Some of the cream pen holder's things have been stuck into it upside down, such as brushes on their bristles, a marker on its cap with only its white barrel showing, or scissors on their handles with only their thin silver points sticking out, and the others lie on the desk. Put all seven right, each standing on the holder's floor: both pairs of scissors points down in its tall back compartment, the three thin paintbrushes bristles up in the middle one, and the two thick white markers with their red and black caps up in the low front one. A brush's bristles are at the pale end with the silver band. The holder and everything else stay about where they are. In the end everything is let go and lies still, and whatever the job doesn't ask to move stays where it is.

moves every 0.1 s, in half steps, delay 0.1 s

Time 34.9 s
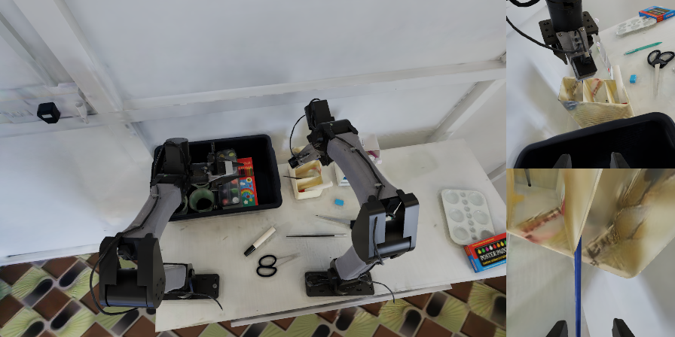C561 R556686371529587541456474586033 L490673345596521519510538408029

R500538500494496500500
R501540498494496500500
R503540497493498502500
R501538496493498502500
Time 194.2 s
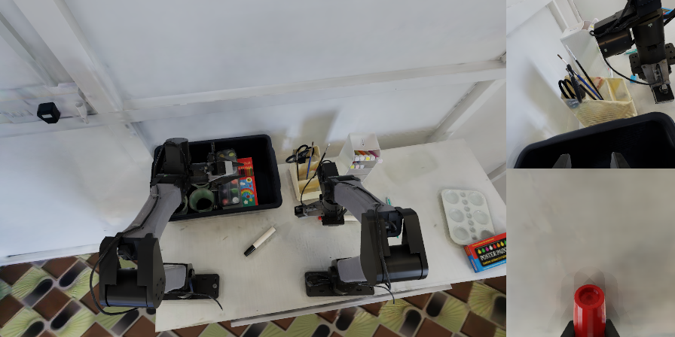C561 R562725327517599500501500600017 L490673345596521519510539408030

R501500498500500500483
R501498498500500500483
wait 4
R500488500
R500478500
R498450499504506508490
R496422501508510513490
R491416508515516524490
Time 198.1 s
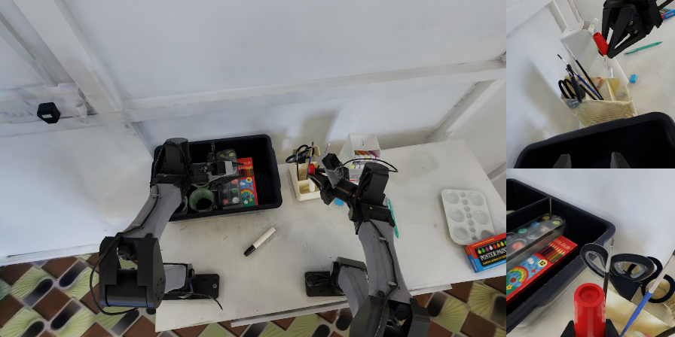C561 R539680348435536567571497571017 L490673345596521519510539408030

R481460513518490510490
R482462509517490506490
R483464507518490504490
R484466505516490503490
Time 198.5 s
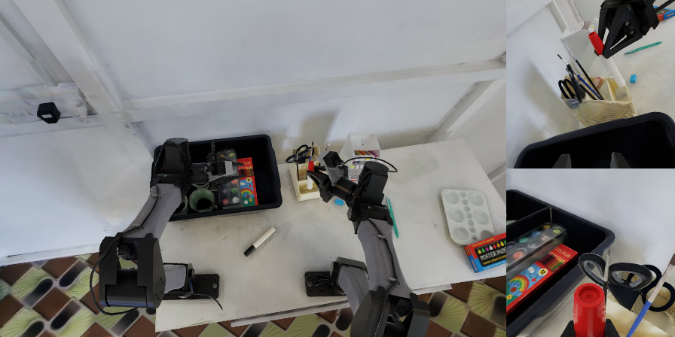C561 R539679350434533567571498571017 L490673345596521519510539408030

R484468505516490503490
R486472504514490503490
R492478504510494501490
R497486503506496500490
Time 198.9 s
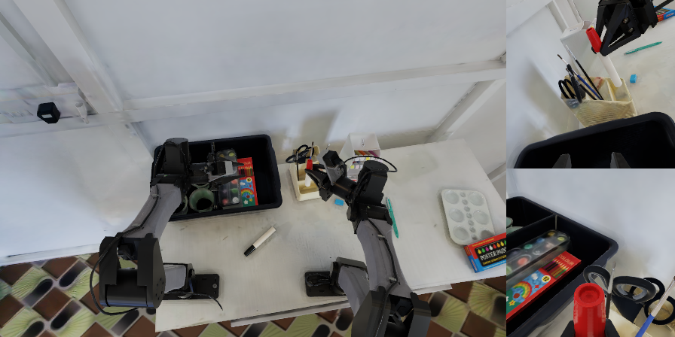C561 R537676350431529566568496573017 L490673345596521519510539408030

R499490504
R501494504
R501494503
R501494503
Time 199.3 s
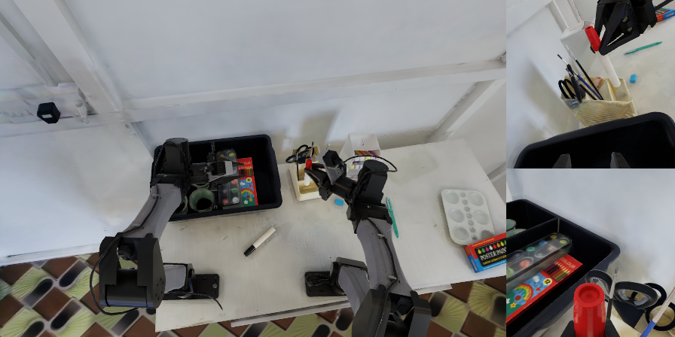C561 R537676350430527566567496574017 L490673345596521519510539408030

R501494503
R501494503
R501494503
R501496503
hold
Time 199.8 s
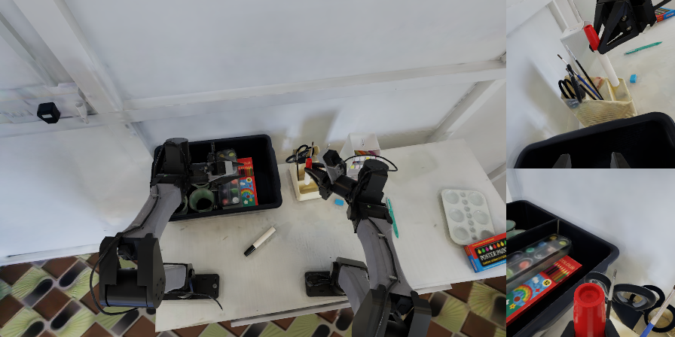C561 R537675350430527566567495574017 L490673345596521519510539408030

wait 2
R501514498
R501526498
R501552498502500501490
R501578498506500502490
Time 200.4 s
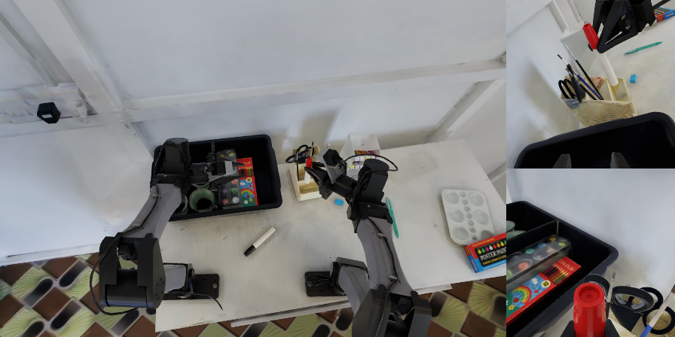C561 R537675351430526566567494574017 L490673345596521519510539408030

R501596498
R500582500
R501548503508500501490
R500534500509500499490
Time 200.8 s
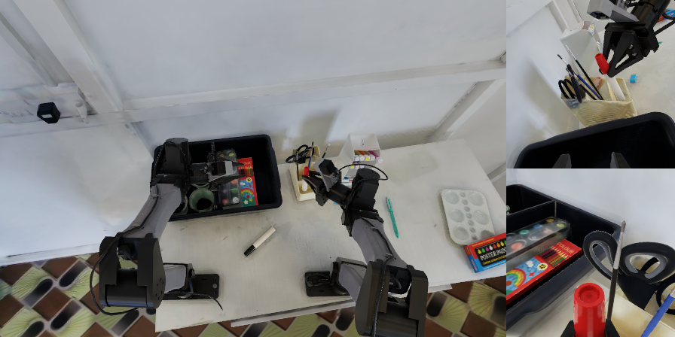C561 R537689351430528566567496574017 L490673345596521519510539408030

R499532497
R498540493500500500490
R497542491
R497534491
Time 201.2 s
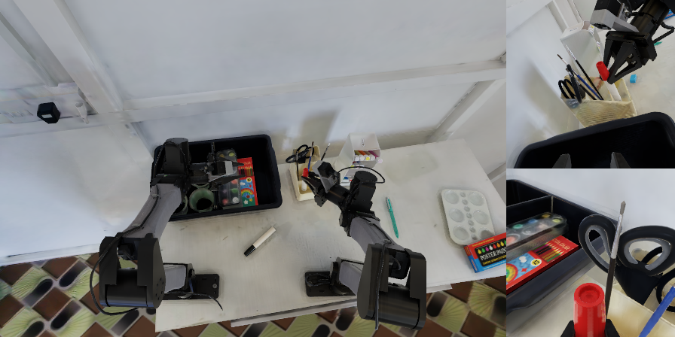C561 R537693352430526566567494574017 L490673345596521519510539408030

R497532491496500499490
R497532491
R498534489
R498536489
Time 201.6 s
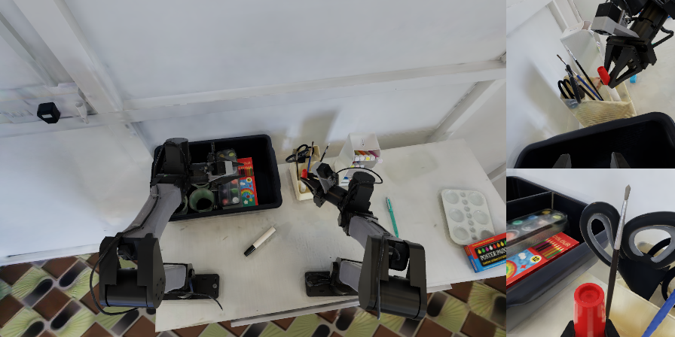C561 R536695353429526566567494574017 L490673345596521519510539408030

R499534489
R499526489
R499520489
R500520487
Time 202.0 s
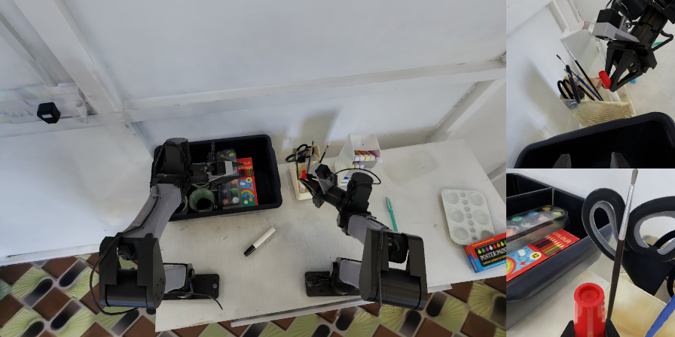C561 R536697353429526565566494575017 L490673345596521519510539408030

R502520488
R502520488
R503518491
R502512494498502499515
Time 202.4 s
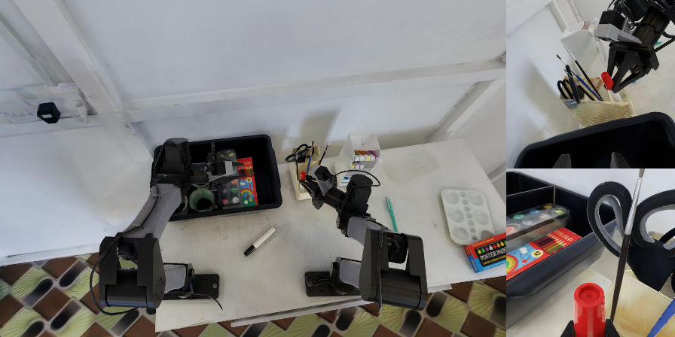C561 R536698352429527565566495575017 L490673345596521519510539408030

R503506499500502500515
R502504501500502500513
hold
hold
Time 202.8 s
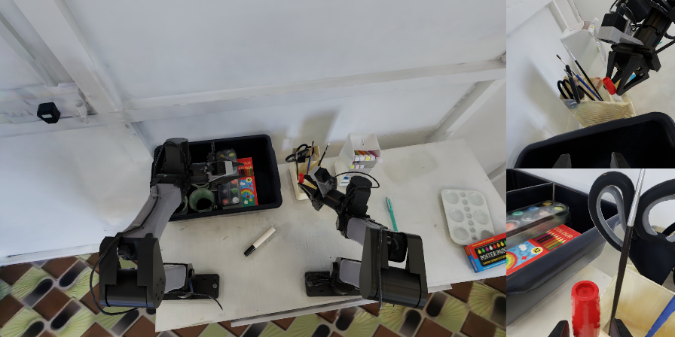C561 R536699351430527566567494574031 L490673345596521519510539408030

hold
hold
hold
hold
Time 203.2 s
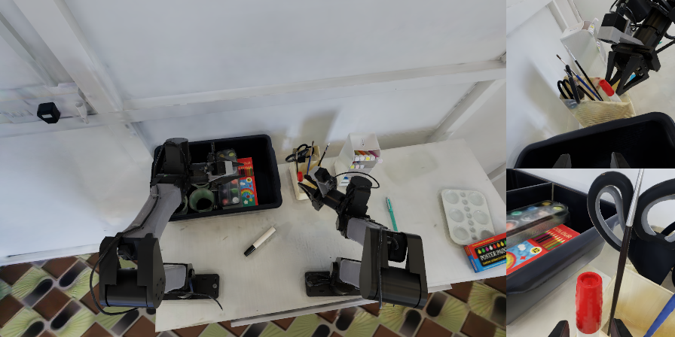C561 R536700351430527566567494574031 L490673345596521519510539408030

hold
R510498491
R518494485
R523492470497496497500
R524488455498492493500
R503496442496484486500
R484504435494478479500
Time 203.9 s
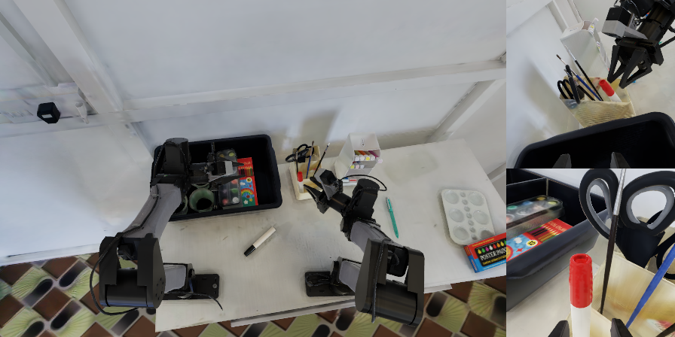C561 R541699348433529568569492572031 L490673345596521519510539408030

R463514428491470472500
R457516427489466465500
R456520424488464460500
R459526421487466456500
